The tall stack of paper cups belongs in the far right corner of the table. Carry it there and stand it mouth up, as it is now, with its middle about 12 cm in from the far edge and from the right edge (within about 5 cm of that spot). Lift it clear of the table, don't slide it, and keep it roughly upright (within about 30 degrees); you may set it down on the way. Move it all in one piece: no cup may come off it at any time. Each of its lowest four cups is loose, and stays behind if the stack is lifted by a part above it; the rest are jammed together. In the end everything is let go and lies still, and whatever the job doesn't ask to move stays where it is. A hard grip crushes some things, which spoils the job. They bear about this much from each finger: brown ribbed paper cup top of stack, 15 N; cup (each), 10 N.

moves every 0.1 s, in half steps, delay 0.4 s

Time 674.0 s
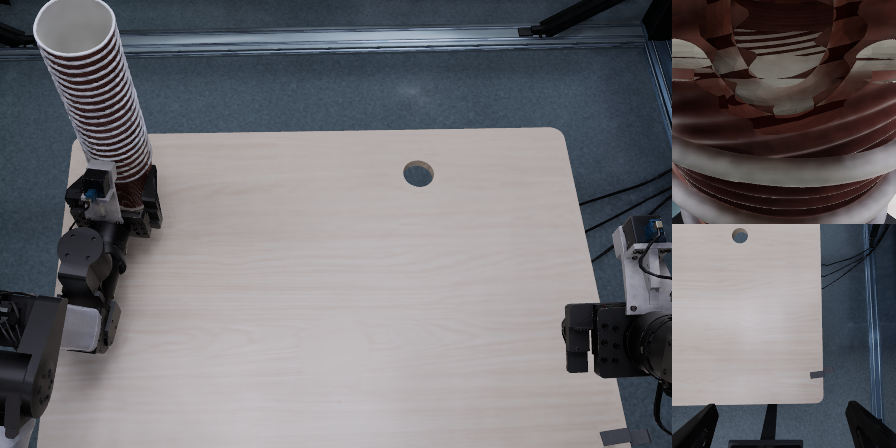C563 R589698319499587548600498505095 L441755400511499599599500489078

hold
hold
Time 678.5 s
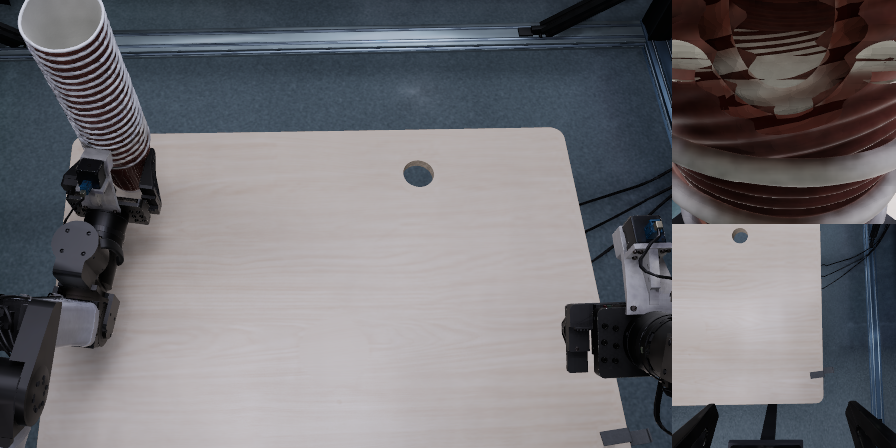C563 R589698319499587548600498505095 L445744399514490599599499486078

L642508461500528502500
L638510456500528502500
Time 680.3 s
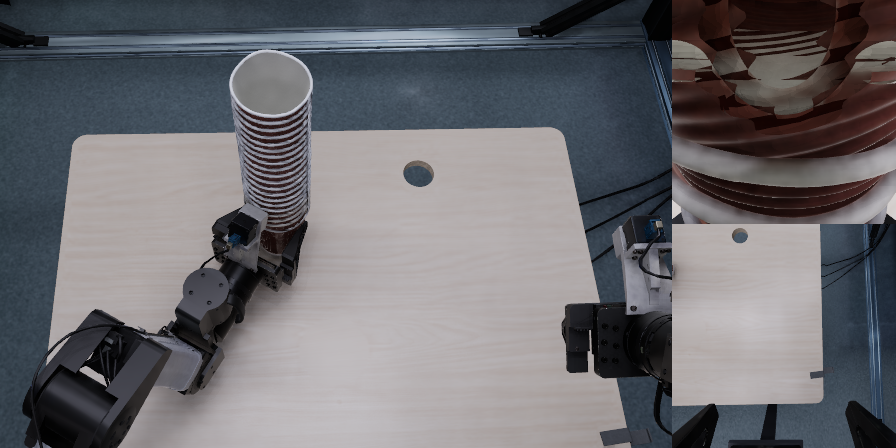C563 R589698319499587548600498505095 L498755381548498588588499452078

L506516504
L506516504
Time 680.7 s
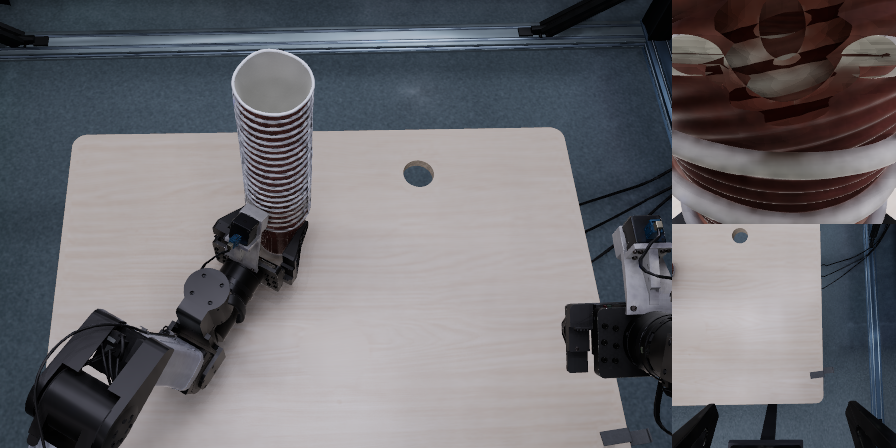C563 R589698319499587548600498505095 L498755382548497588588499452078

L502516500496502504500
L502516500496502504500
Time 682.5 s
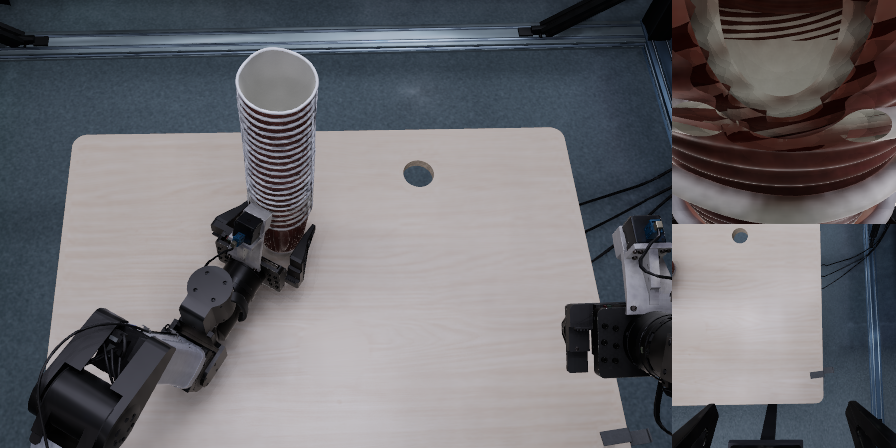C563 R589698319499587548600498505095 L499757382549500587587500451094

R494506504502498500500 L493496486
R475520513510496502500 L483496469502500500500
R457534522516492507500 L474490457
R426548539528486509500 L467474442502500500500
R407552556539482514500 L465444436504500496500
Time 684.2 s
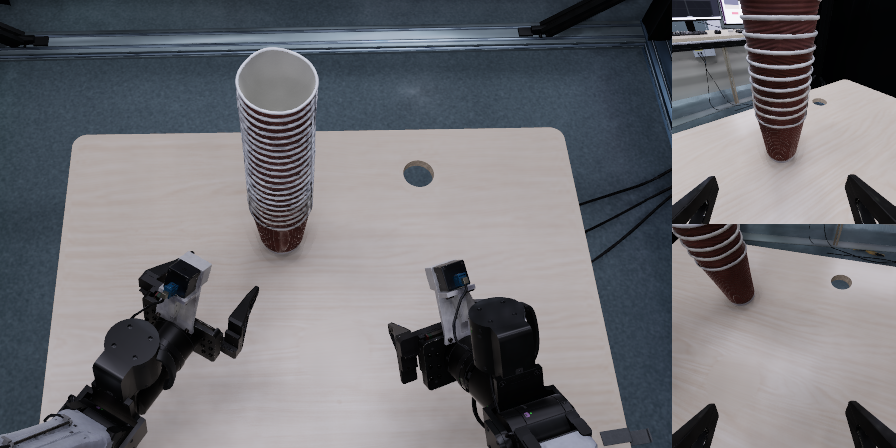C563 R542744340463558573591506541095 L480734346548520585587500451094

R398460591571480531500 L485502479
R412436582567482529500 L491496488
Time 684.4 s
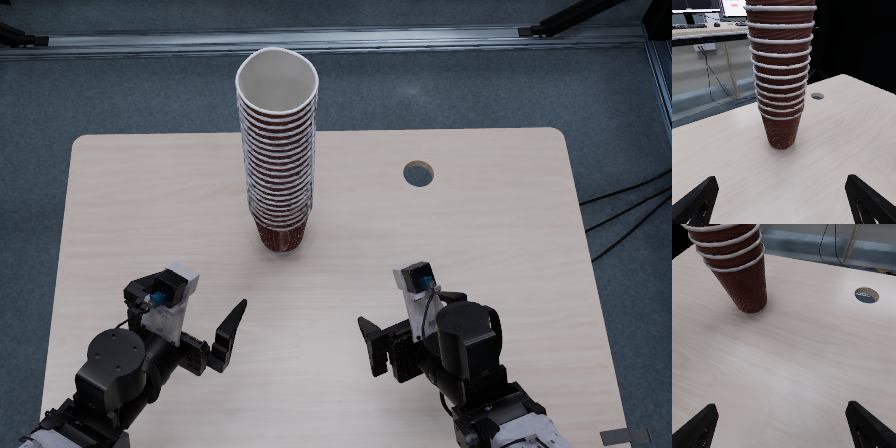C563 R533752348457549576589506546095 L477733341548525584587500451094

R439424553555486525500 L494488494
R461434530541488516500 L496484496
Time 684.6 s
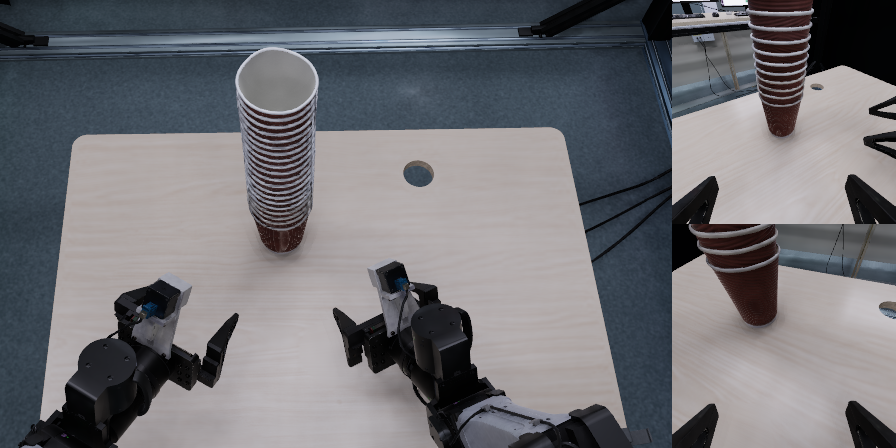C563 R526761354452540578586505550095 L475734338547529583587500451094

R476456509526492509500 L494482496
R482470501516494505500 L494482496504498496500
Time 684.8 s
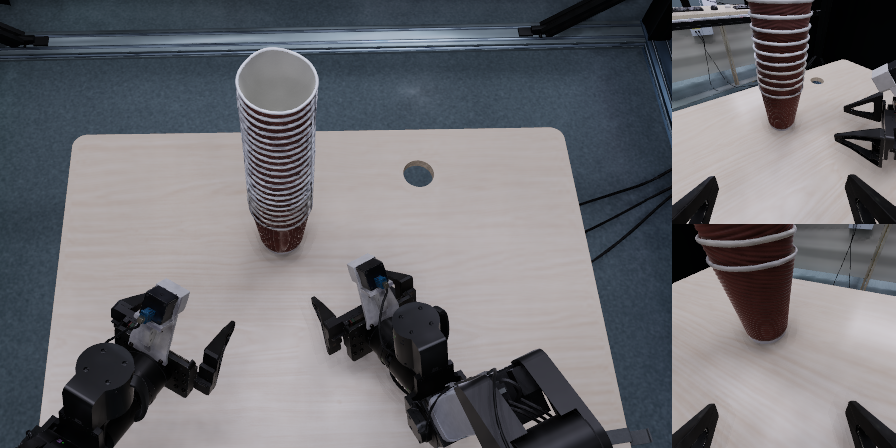C563 R519762362447527581584504554095 L475736337547531583587500451094

R486480499512496503500 L496482498
R488488497508496502500 L498488500
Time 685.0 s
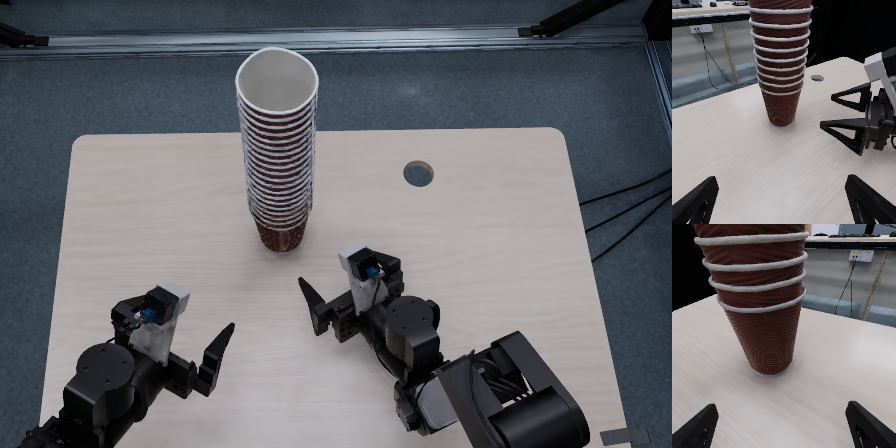C563 R516758365444515582583502556095 L475736337547532582587500451094

R488490497508496502500
R488492497506496500500
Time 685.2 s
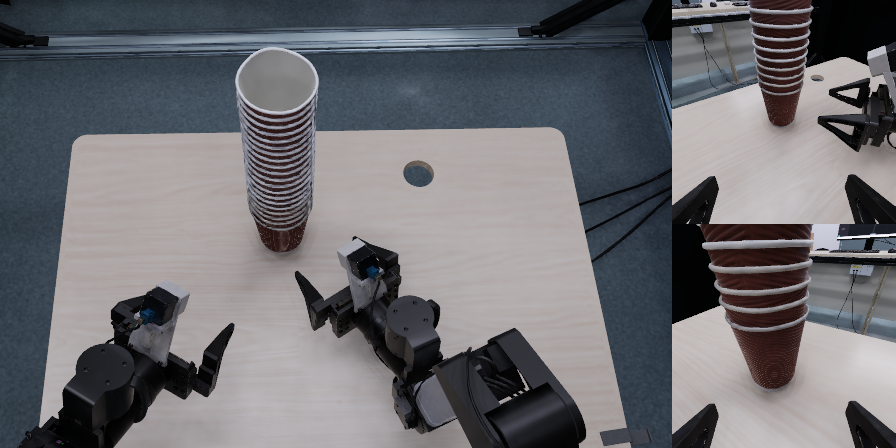C563 R516755366444512582582501557095 L474735336547531583587500451094

R488494497506496500500
R492496500
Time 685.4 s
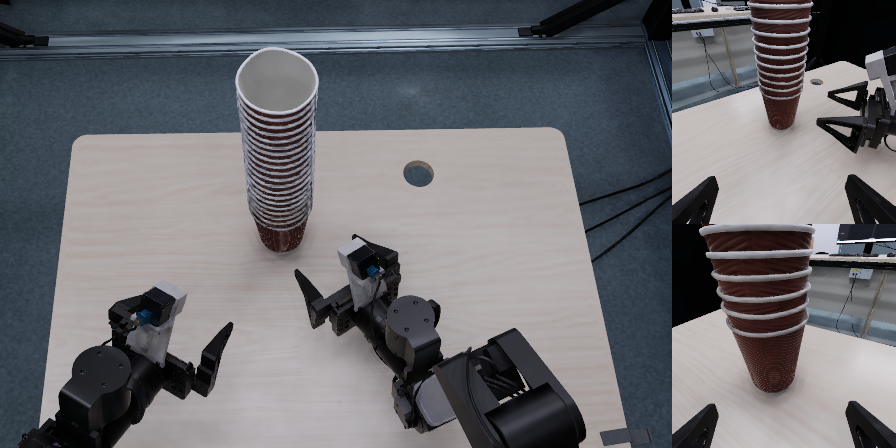C563 R516755366444511582582501557095 L474734336547530583587500451094

R496498502
hold
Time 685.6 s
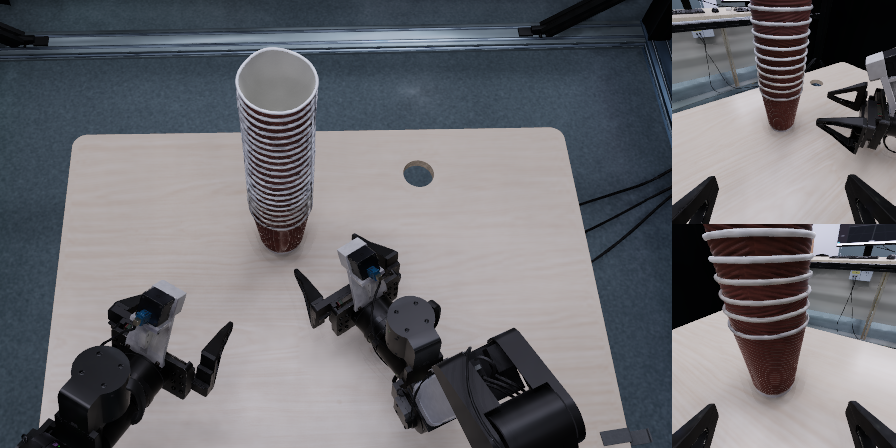C563 R515755366443510582582501557095 L474734336547530583587499451094

hold
hold
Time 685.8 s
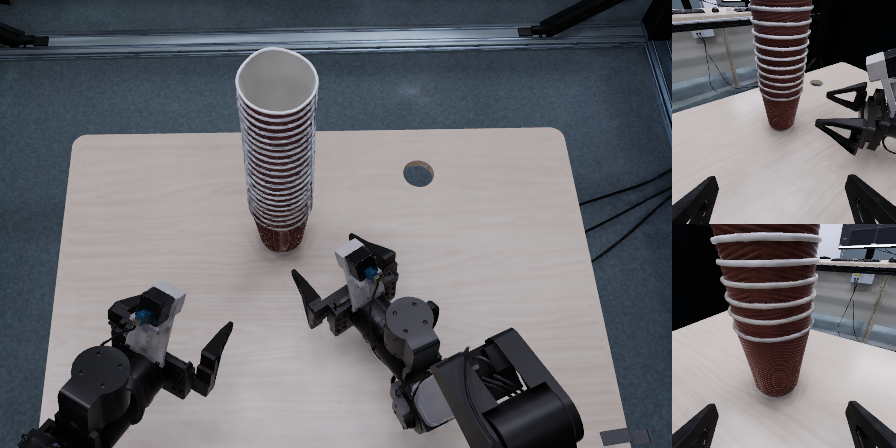C563 R514754366442508581581500558095 L474734336547530583587499451094

R496504506
R487508513
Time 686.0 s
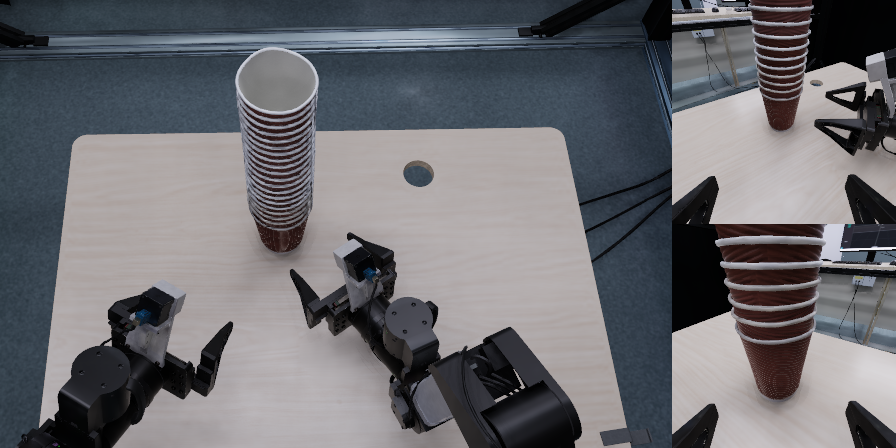C563 R514754366442508581581500558095 L474734336547530583587499451094

R475512529502498502500
R464518538504498504500
R458518546508496506500
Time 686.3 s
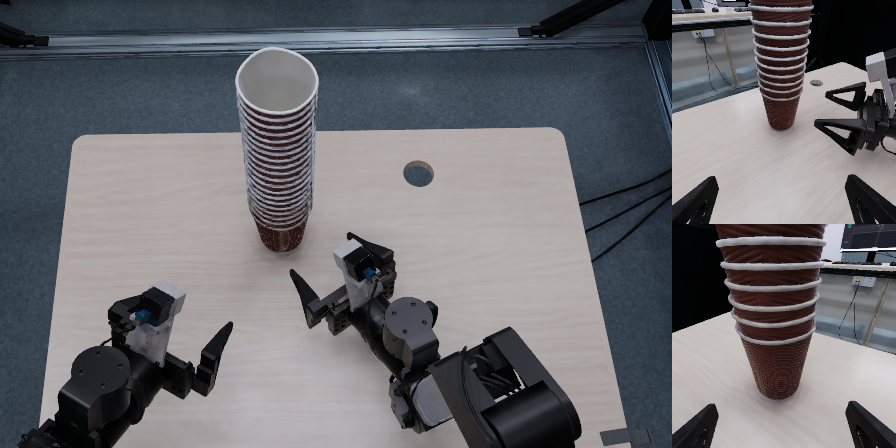C563 R514754366442508581581500558095 L474734336547530583587499451094

R454514550510496508500
R456504548510496508500
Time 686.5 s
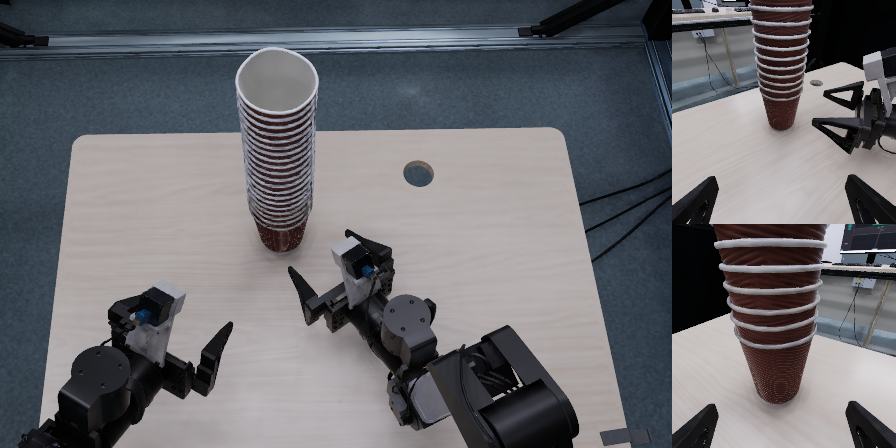C563 R512754368441506581581499559095 L474734336547530583587499451094

R458496548510498508500
R464494538506498504500
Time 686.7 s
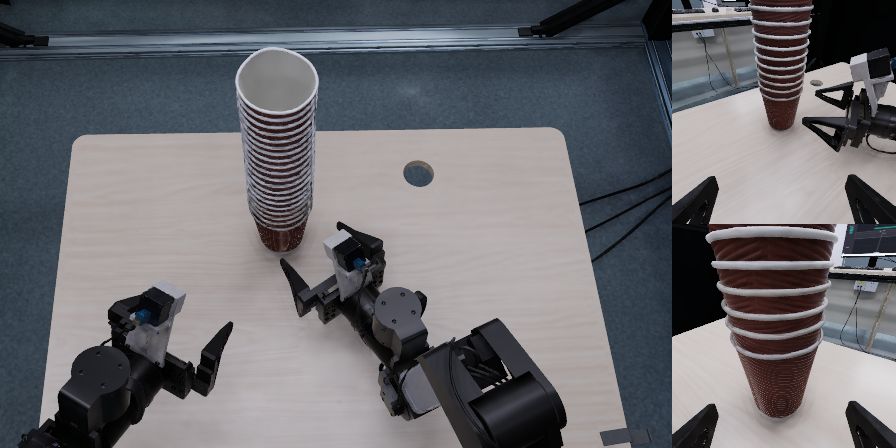C563 R509756372441504580580499560095 L474734336547530583587499451094

R470500535
R481510523
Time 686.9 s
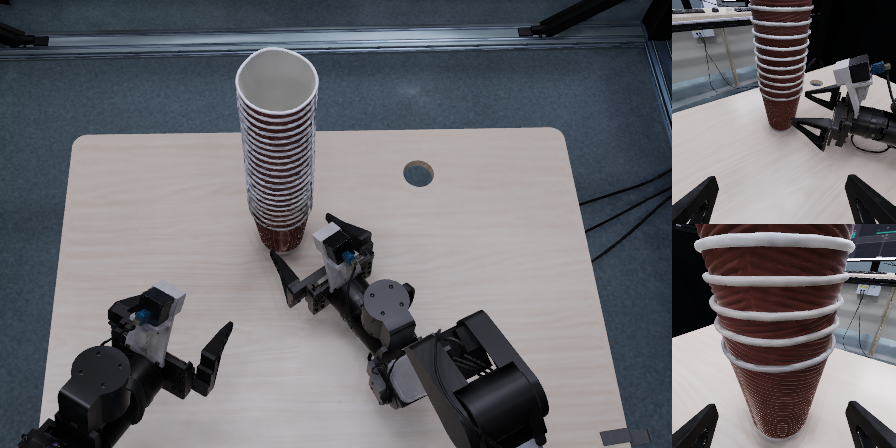C563 R505757377440500580580498560095 L474734336547530583587499451094

R487520515492500498500
R494526508490500498500
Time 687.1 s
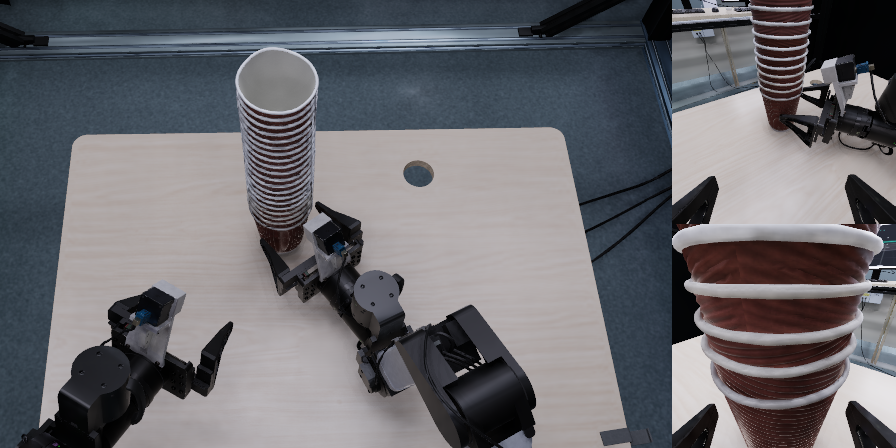C563 R501755381439495579579498561095 L474734336547530583587499451094

R496528504488500497500
R498524502490500498500
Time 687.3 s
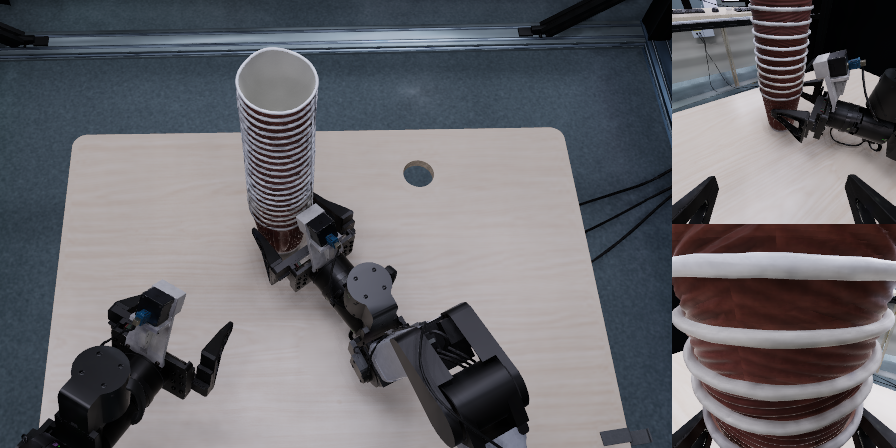C563 R499753383439492579579497561095 L474734336547530583587499451094

R498520502490500498500
R498518500492500498500
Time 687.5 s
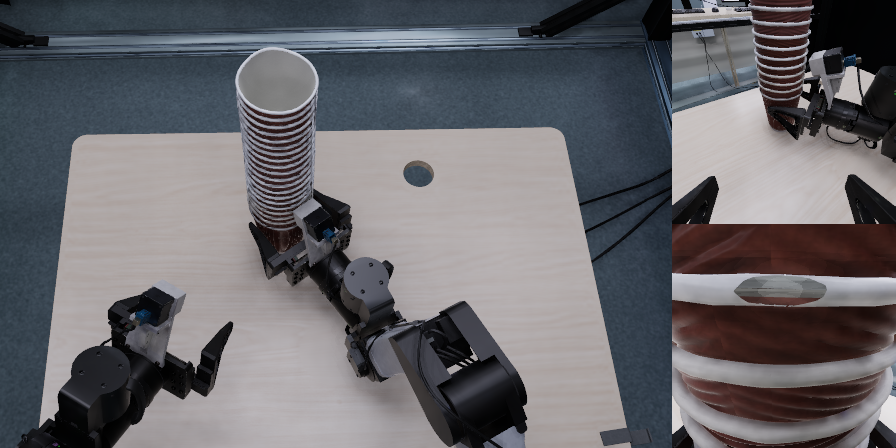C563 R499753384439492579579497561095 L474734336547530583587499451094

R498518500492500498500
R498514500494500498500
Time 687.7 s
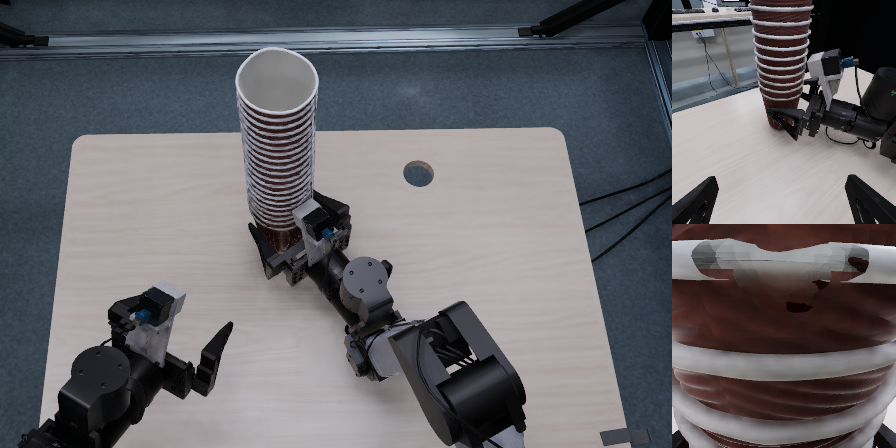C563 R499754384439493579579497561095 L474734336547530583587499451094

R500510500
R500506502
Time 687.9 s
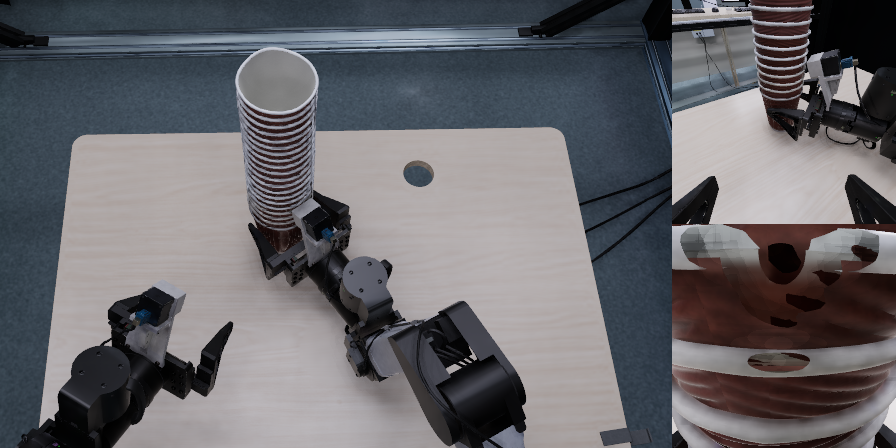C563 R499754384439494579579497561095 L474734336547530583587499451094

hold
hold
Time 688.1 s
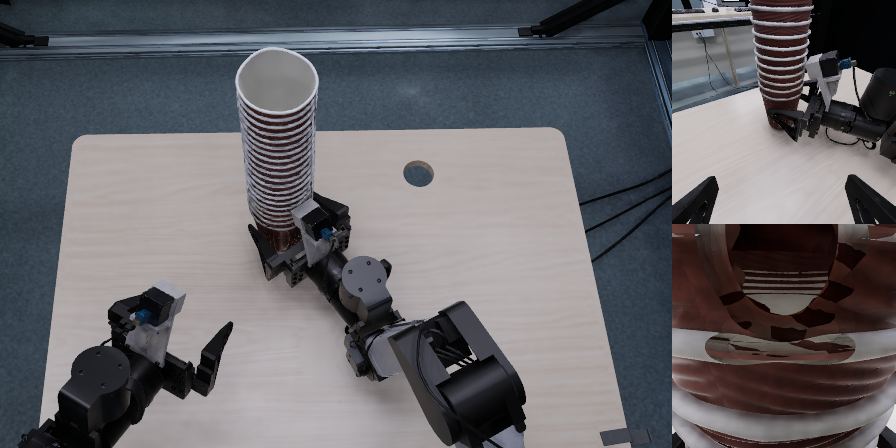C563 R498755384438496579579498561095 L474734336547530583587499451094

hold
hold
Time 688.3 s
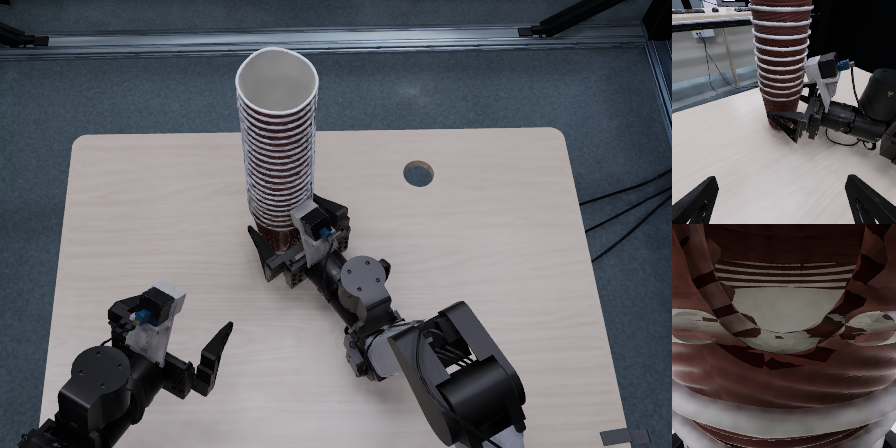C563 R498756384438497579579498562095 L474734336547530583587499451094

R502500500500500502495
R502500500500500502495
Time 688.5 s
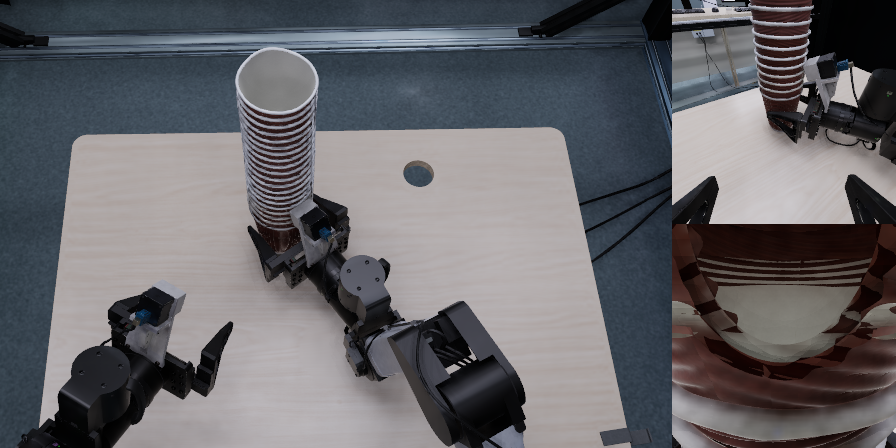C563 R498756384438497579579498562095 L474734336547530583587499451094

R502498500500500502495
R502496500500500500495
R502496500502500500495
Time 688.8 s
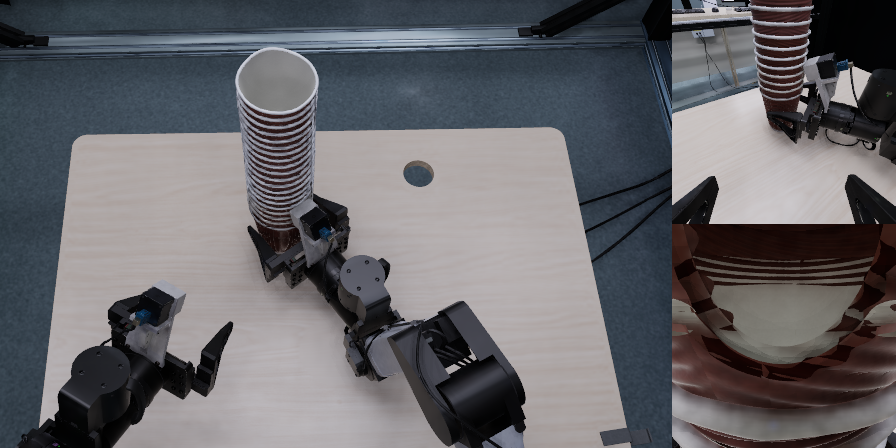C563 R498756384438497579579498562093 L474734336547530583587499451094

R502496500502500500495
R500496500502500500495
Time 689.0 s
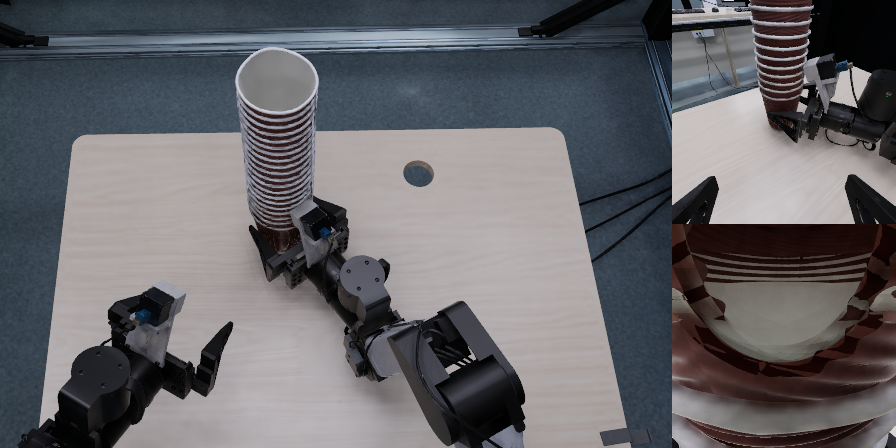C563 R498757384438497579579499562089 L474734336547530583587499451094

R502496500502500500495
R500496500502500500495
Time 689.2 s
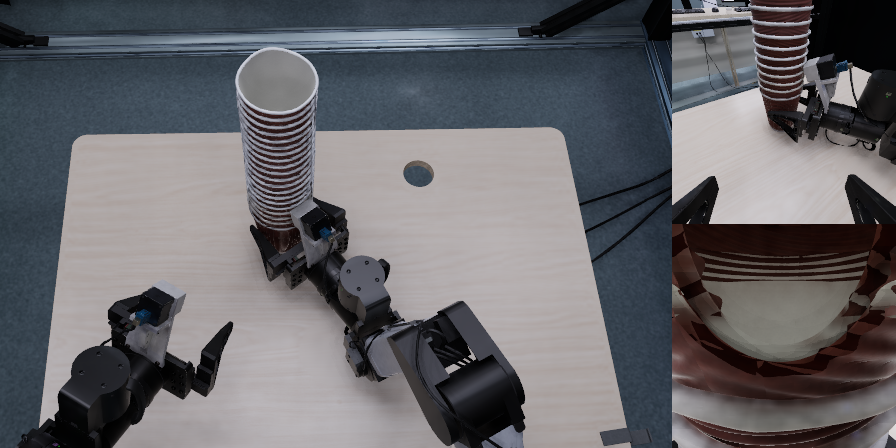C563 R498757384438497579579499562085 L474734336547530583587499451094

R502496500502502500495
R502496500502502500495
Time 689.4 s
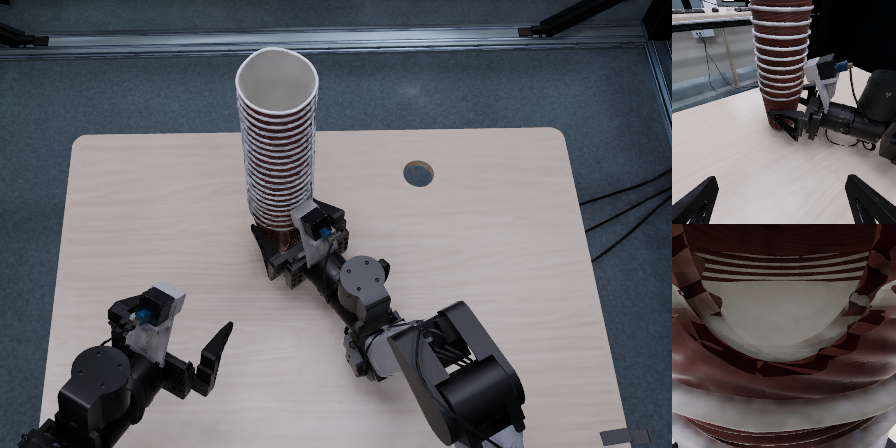C563 R498757384438497579579499562082 L474734336547530583587499451094

R502496500502502500495
R500496500502500500495
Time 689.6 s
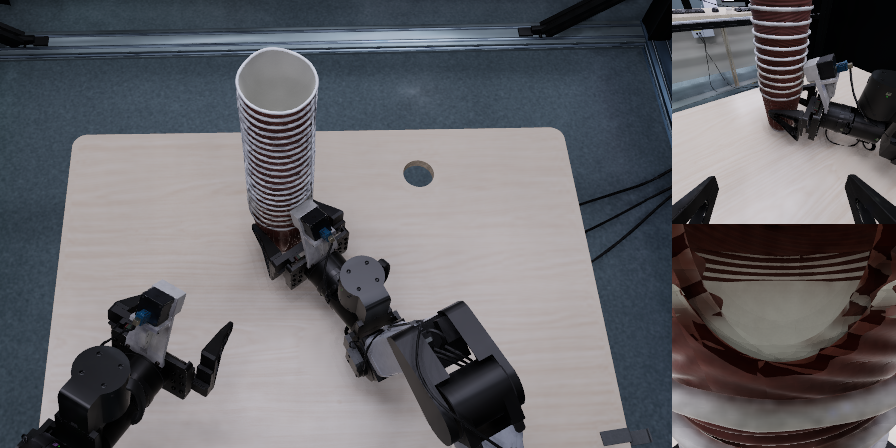C563 R498757384438497579579499562079 L474734336547530583587499451094

R500496500500500500495
R500496500500500500509
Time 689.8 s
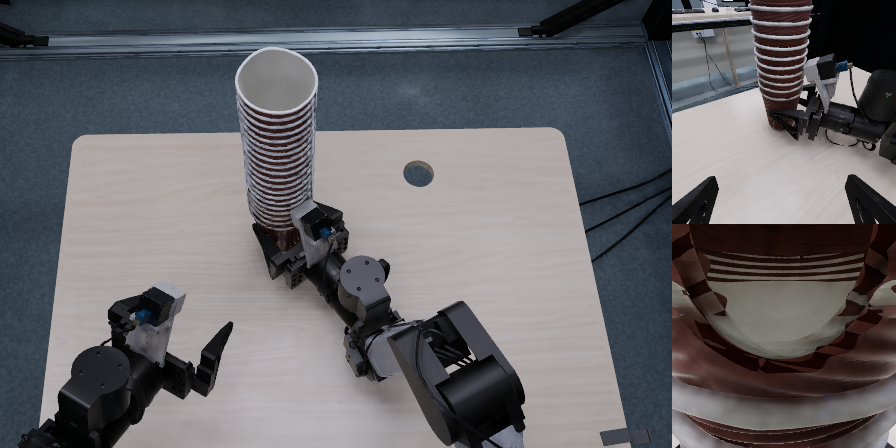C563 R498757384438497579579499562077 L474734336547530583587499451094

hold
hold
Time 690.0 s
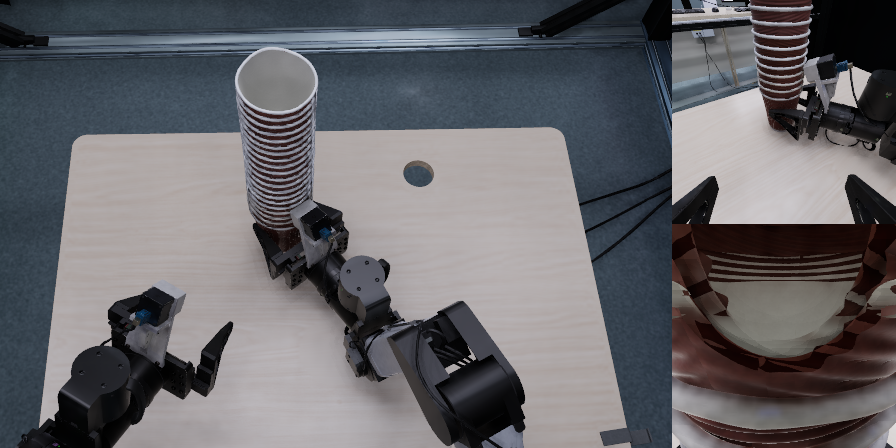C563 R498757384438497579579499562076 L474734336547530583587499451094

hold
hold
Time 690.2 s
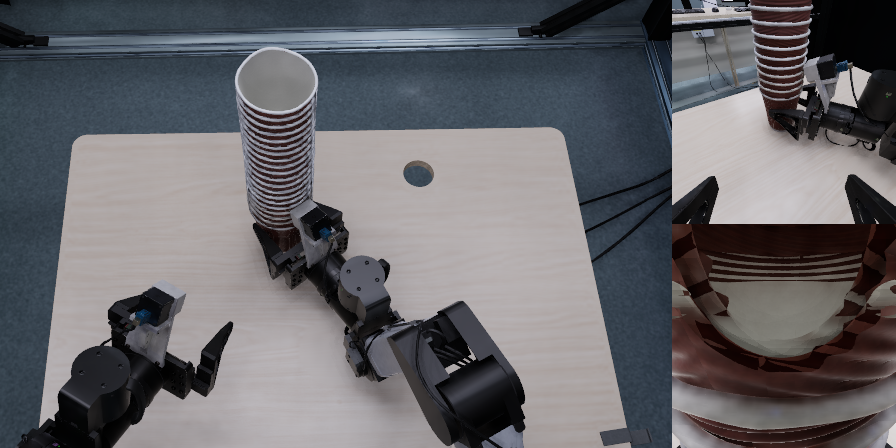C563 R498757384438497579579499562076 L474734336547530583587499451094

hold
hold
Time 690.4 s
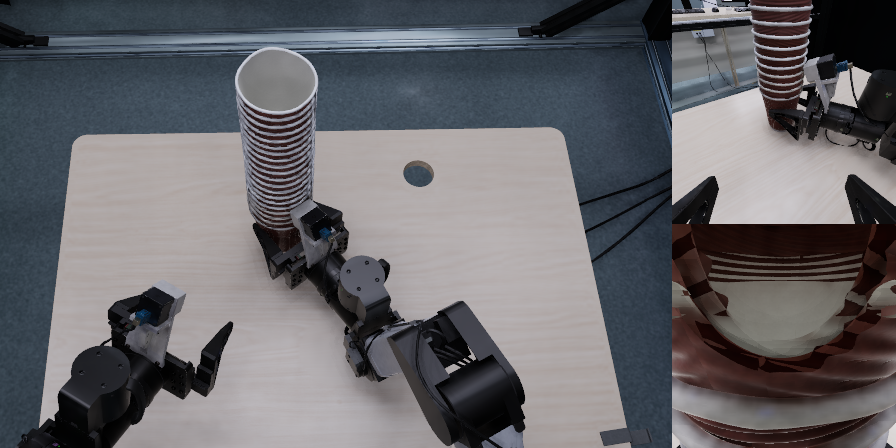C563 R498757384438498579579499562077 L474734336547530583587499451094

R500490500
R500484500
R500470500504500504500
R500454498506500506500
R500440500510500508500
R500426500514500511500
R500420500516500511500
R500414500515500513500
R500414500515500513500
R500414500515500513500
R500414500517500513500
R500414500517500513500
R500414500517500513500
R500414500517500513500
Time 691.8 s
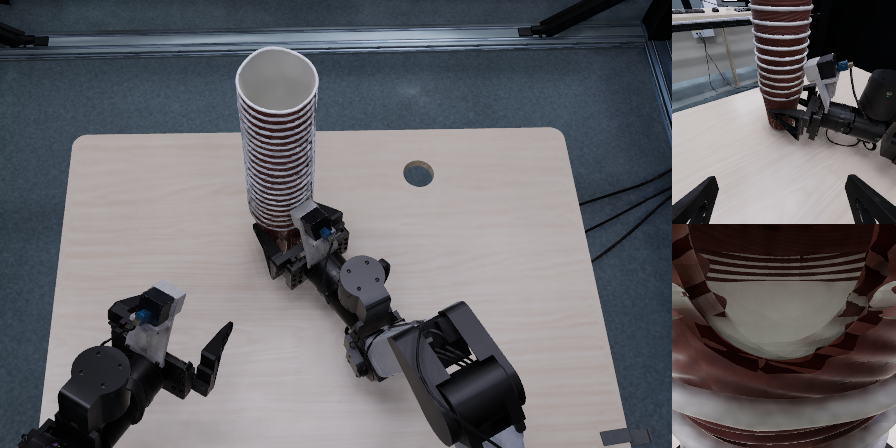C563 R498757384438498579579499562077 L474734336547530583587499451094

R500418500518500511500
R500434500516500509500
R500460500512500507500
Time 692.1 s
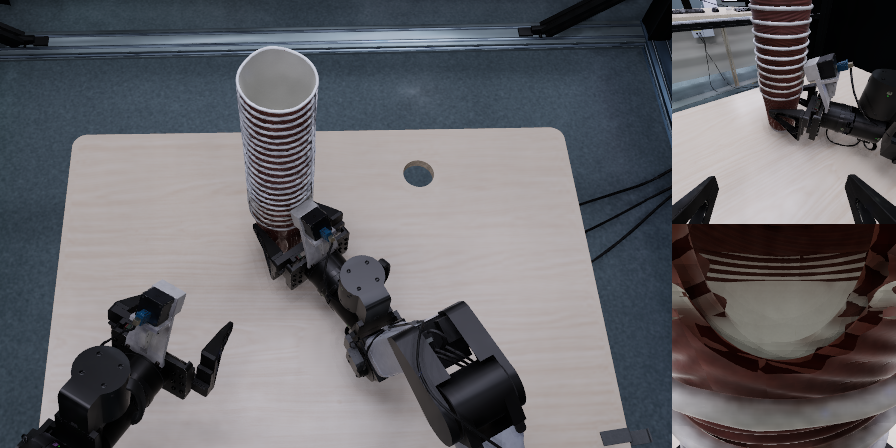C563 R498756384438498579579500562077 L474734336547530583587499451094

R500486500506500504500
R498506500
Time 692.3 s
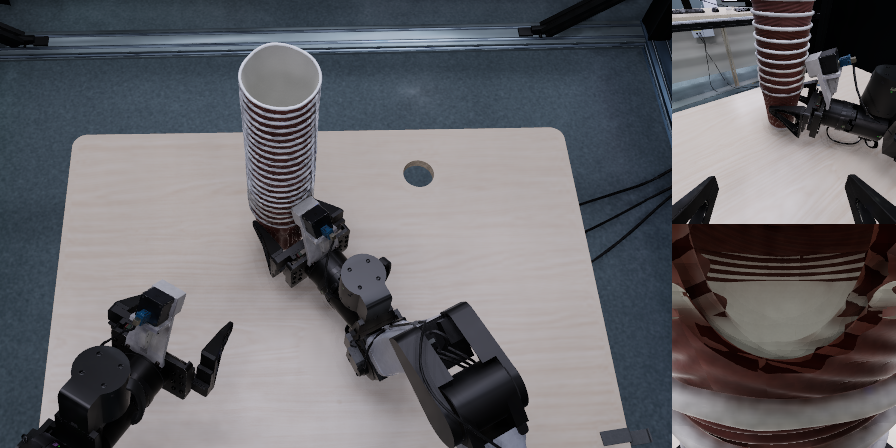C563 R498751384438495579579500562077 L474734336547530583587499451094

R498510502
R498512502
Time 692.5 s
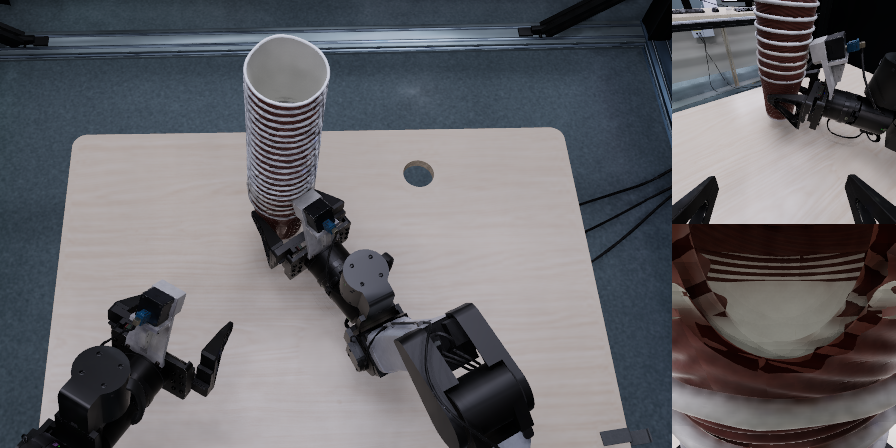C563 R498745384439489578579499562077 L474734336547530583587499451094

R498512502
R498512502
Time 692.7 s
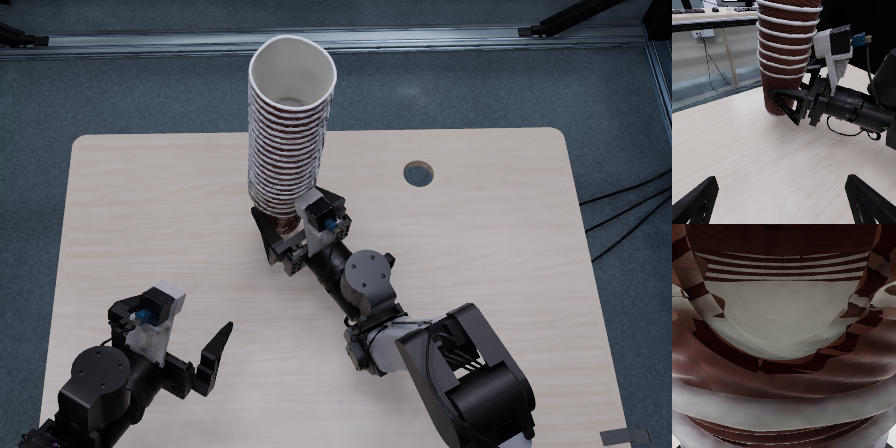C563 R498745384439488578579499562077 L474734336547530583587499451094

R498512502
R498512502
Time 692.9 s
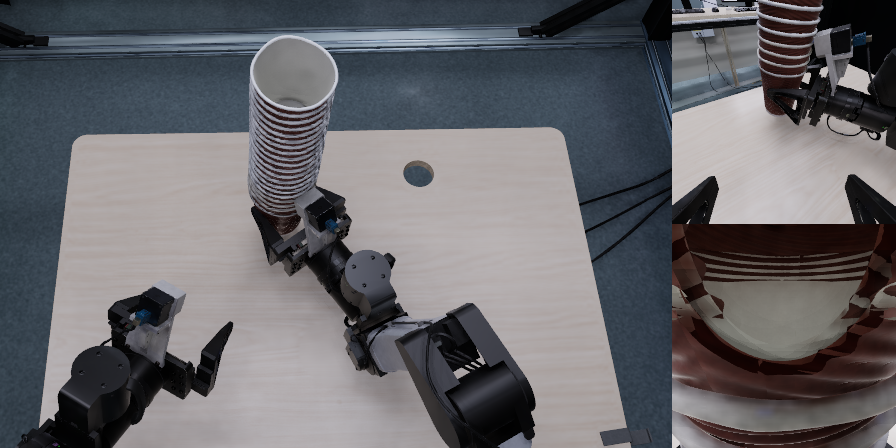C563 R498744384439487578579499562077 L474734336547530583587499451094

R498512502
R498512502
R502510502
R504510502
R518510507498504498500
R531508511498506498500
R565508523498512498500
R591510530498518498500
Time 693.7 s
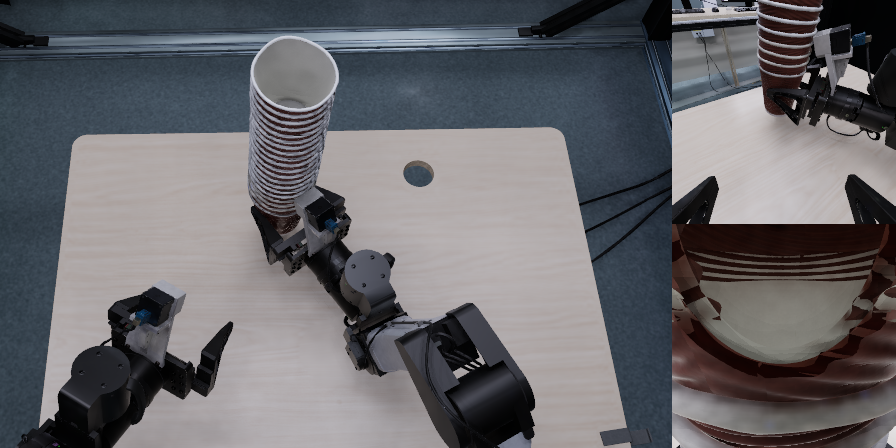C563 R498744384439487578579499562077 L474734336547530583587499451094

R630510542498526498500
R652508545498530498500
R664500544500532500500
R666492542502532500500
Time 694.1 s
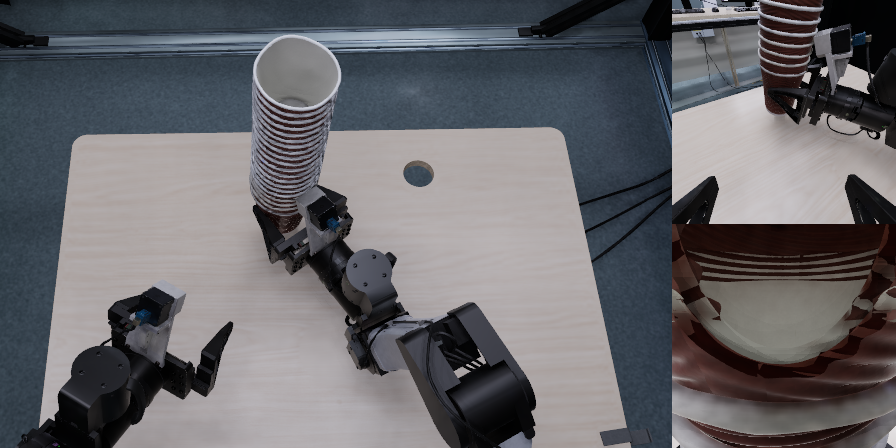C563 R502745386441488580580499560077 L474734336547530583587499451094

R666484538504532500500
R667480536506532500500
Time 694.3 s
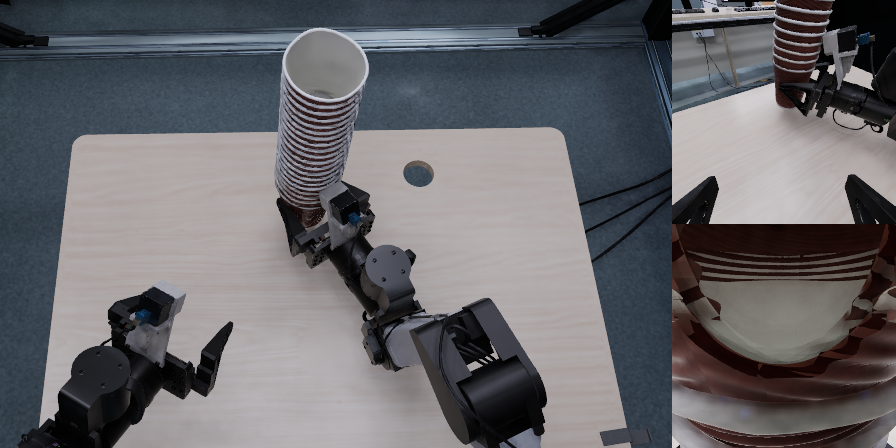C563 R513747390447490584585499553077 L474734336547530583587499451094

R667480532506532500500
R667482530504532500500
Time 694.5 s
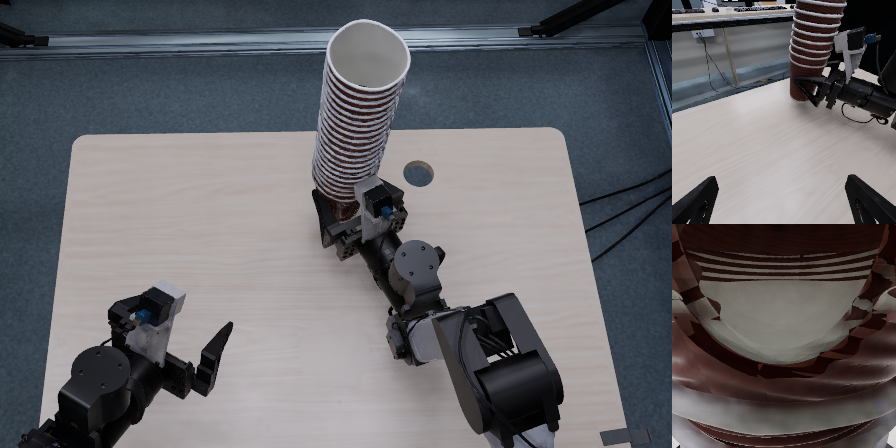C563 R527749394455491589589499545077 L474734336547530583587499451094

R661484526504530500500
R657486525504530500500
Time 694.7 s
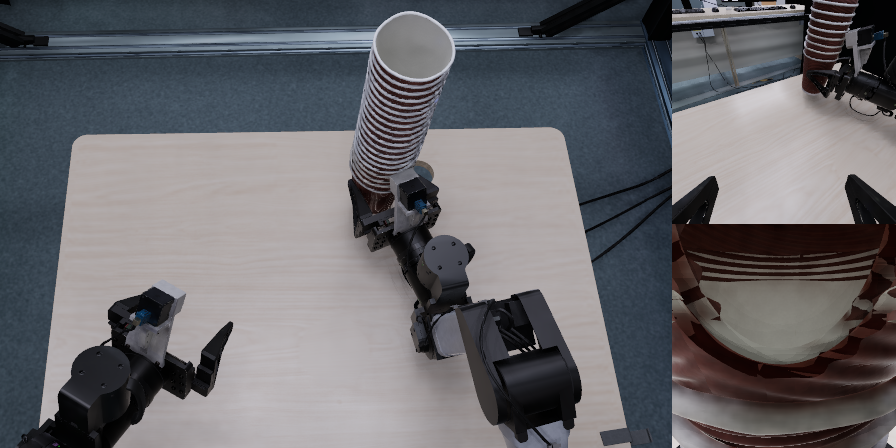C563 R540749398463491592593499537077 L474734336547530583587499451094

R637488524502526500500
R621494524502522500500
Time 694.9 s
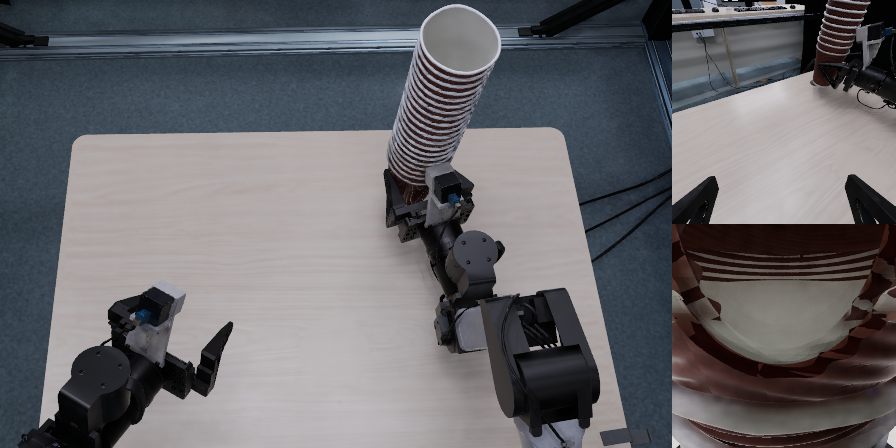C563 R553749400471490595596499529077 L474734336547530583587499451094

R591514516496516500500
R570536511488512499500
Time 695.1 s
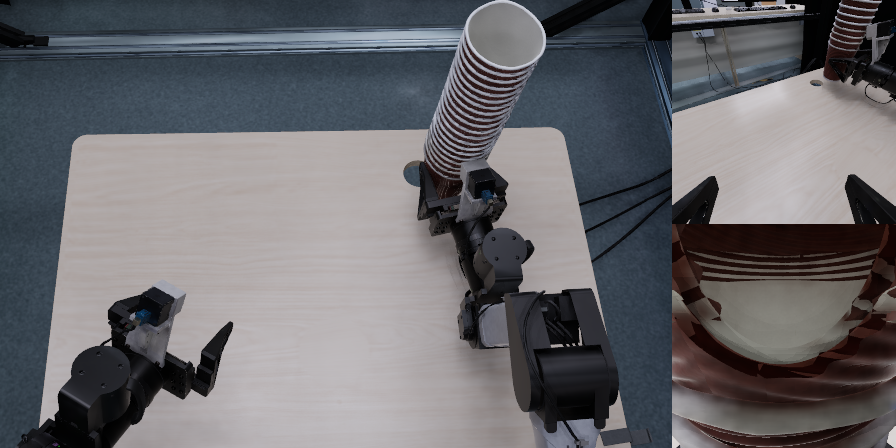C563 R566748402479490597598499521077 L474734336547530583587499451094

R544554506482508499500
R526560503480504499500
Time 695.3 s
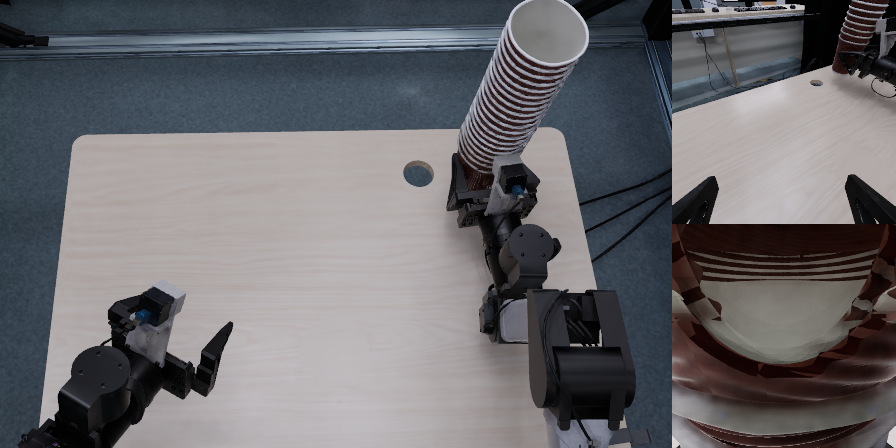C563 R577745404486486598599499514077 L474734336547530583587499451094

R516560503480502497500
R512560501482502497500
